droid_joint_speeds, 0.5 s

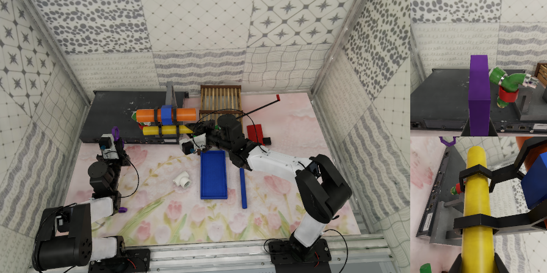R joints 38 97 62 21 -15 -74, 379 50 224, 56 79 -25, 43 -2 90, 30. L joints 3 77 15 63 5 1, 375 311 182, 100 -4 -1, -4 -100 -1, 10. Camera -138 5 928, 57 -1 -82, -5 -100 -2

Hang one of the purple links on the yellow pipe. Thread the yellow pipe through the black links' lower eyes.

[0.00, 0.00, -0.01, 0.04, -0.02, 0.00, 0.44, 0.00, 0.00, 0.00, 0.00, 0.00, 0.00, 1.00]
